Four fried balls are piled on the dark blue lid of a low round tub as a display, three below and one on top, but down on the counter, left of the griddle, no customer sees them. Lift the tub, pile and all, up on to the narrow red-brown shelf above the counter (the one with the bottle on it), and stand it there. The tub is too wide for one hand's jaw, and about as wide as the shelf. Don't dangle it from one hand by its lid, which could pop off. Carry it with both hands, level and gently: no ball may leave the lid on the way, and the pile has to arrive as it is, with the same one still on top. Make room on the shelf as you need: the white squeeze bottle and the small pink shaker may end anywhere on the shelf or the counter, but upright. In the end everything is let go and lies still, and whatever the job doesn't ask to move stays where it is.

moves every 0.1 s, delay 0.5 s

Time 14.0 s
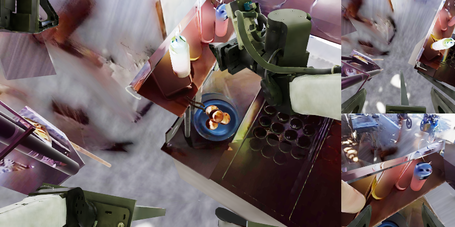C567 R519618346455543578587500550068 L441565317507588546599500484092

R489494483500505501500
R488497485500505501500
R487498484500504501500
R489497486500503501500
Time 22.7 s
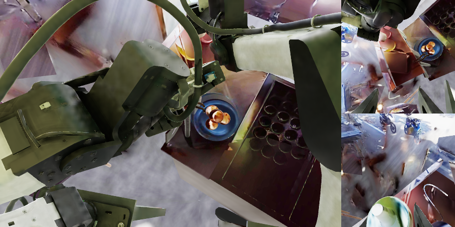C567 R506617375472539587595501531046 L492599305528572563538552424055

R501500500500501500507 L504506500503503503500
R499497500 L501505500502502503500
R499496499 L500503500502501503500
R499496499
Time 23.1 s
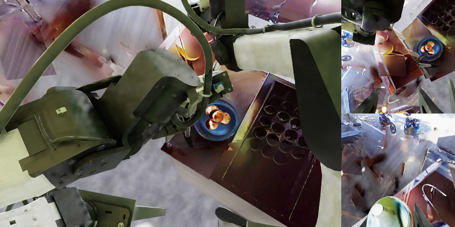C567 R506617375472539588595501530049 L494601304529572563533555423054

R498496499
R498496499
R498497499
R498497499
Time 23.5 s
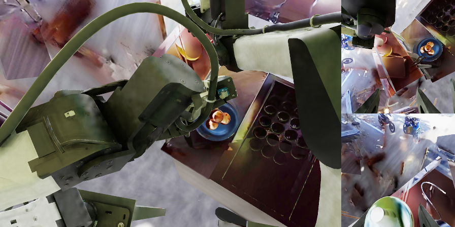C567 R507618375473540588596500529059 L495602304530571563530556423051

R498497499
R499497499
R499497499
R499497499
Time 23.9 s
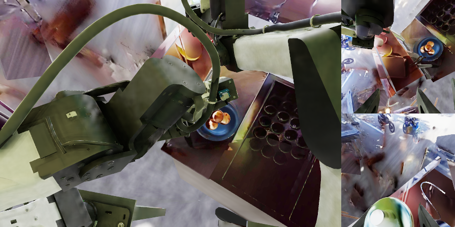C567 R507618375473540588596500529059 L495603304529571564529557423051

R500497500
R500498500
R500497500
R500498500
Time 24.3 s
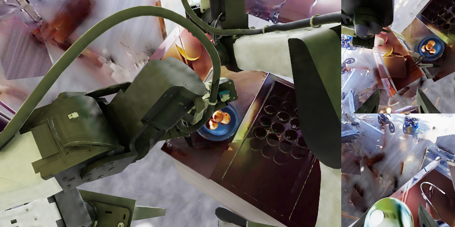C567 R507618375473540588596500529059 L495603304528571565529558424051

R500497500
R500497500
R500498500
R501496495 L502504500
R503493489 L504508499501501501500
R508490477 L509519497503503504500
R512488467500499501500 L512528497505503506500
R509491474 L507523498504502506500
R513499475498498503500 L506526498505502507493
R520508472496497504500 L511526499507502506493
R522514471495496505500 L511529497506502507500
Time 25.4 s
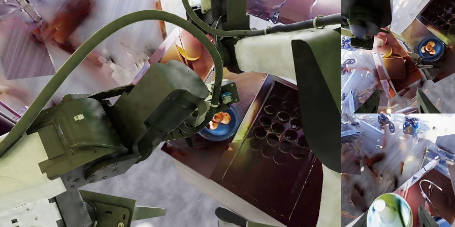C567 R508617373473540588596500529059 L497604304529570565528559424051

R524516475495495507495 L507531498506502508500
R523520476494493509495 L509528499507502507500
R525526475492492510494 L509531498507503508500
R524528474492491511492 L506533498506503509494
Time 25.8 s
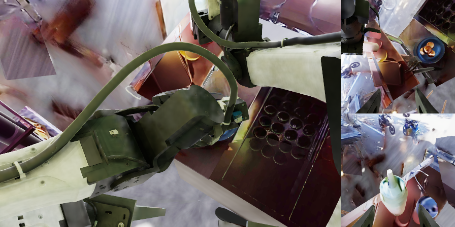C567 R512613364472539588596501529059 L502613302530568567522564426046

R522527473493490512493 L503533498507503509494
R521527472493489512500 L502533498507503509500
R510521479493491509500 L499522499505502508500
R509524478493491509495 L497523499505502509500
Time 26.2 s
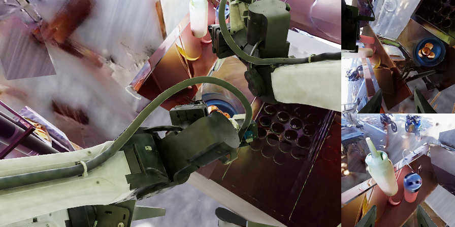C567 R522618356469541586595509531053 L507624301529565570514570430044

R513528476492490510495 L499524499506503507500
R522537471490490511500 L498534497506504510500
R521544470488490512500 L494538496506505512500
R515548469488489513500 L495538497507505512500
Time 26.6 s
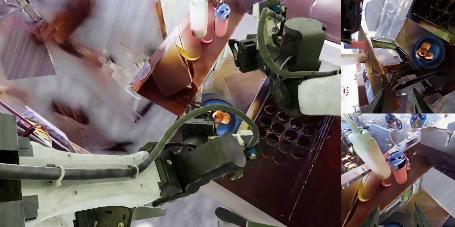C567 R532624350461541582592520534046 L510635300528563573506575434039

R510545471489489512500 L495536497507505512500
R506547472489490513500 L495536497507505512500
R503548473488490514500 L495536497507505511500
R502548475488491513500 L496535498506505511500
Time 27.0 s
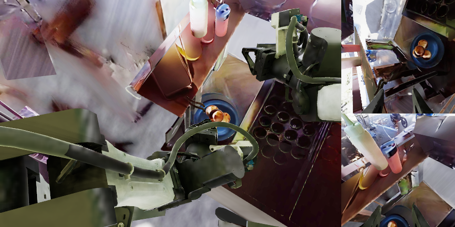C567 R540629345453541578588531536041 L511644299528560575498578438039

R502546478489491514500 L497534499506504511500
R503543482490492514500 L501532501507504509500
R503542482491492514500 L504529502507504506500
R502543482490492513500 L502531504507503507500
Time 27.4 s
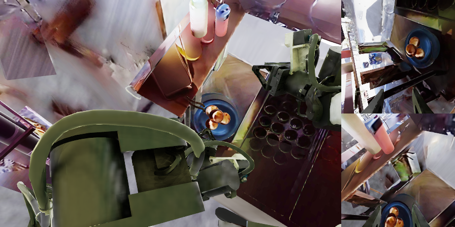C567 R546641339445543571582545537041 L510657297527558577487582444039

R501544482490492513500 L500532505506502507500
R500539484493492511500 L500528505505501506500
R498539485493492509500 L499528506505501505500
R496536487494491508500 L500526507506500503500
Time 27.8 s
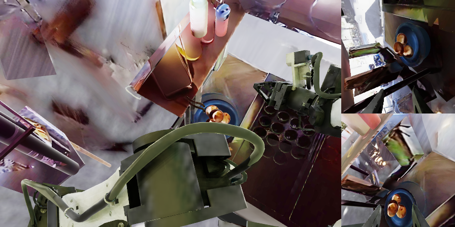C567 R549655333436544563573559533041 L508669296526556579475583449039

R496534489495491506500 L499526507505500504500
R497524490499493505500 L498517506504499504500
R497521491500494504500 L500513506503499502500
R496520491499495504500 L501512506503499501500
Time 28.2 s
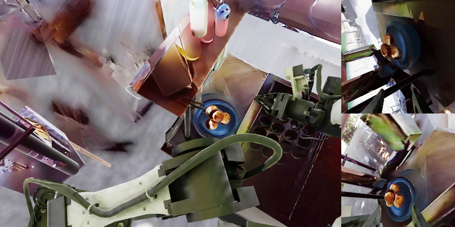C567 R551668330429545554565571526041 L507680297525554581468583454039

R496522490497495504500 L500514505503499501500
R495521489497495504500 L499512505503499502500
R496519491498496504500 L500510505
R496517491499497504500 L501508505
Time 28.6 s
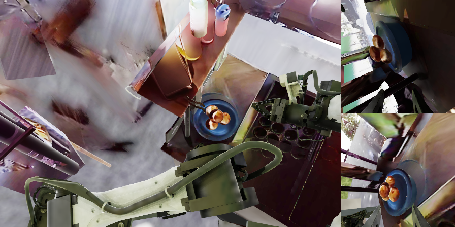C567 R551676328424546546560576524041 L506688297524552582464583458039

R496516490498497504500 L501508505502499500500
R495517489497497505500 L501508506
R496516490498497504500 L500508506
R496514490499497504500 L500505505
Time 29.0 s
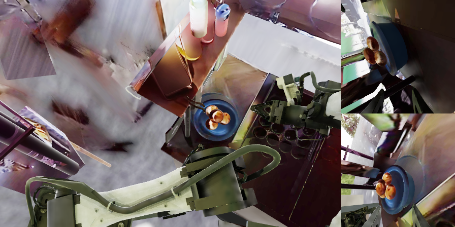C567 R551680328422547542559577524041 L506692297523550583462583460039

R496511490499498504500 L500503505
R496510491500499504500 L501502505
R496509490499499504500 L501502505
R495509489498499505500 L501502505
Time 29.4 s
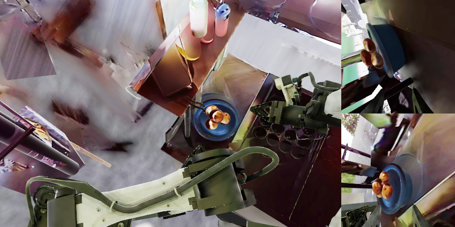C567 R551683328421547539558578524041 L506694298524550583461584461039

R495509489499499505500 L500501505
R497507492499499504500 L499501504
R498503495 L499501503
L500500501
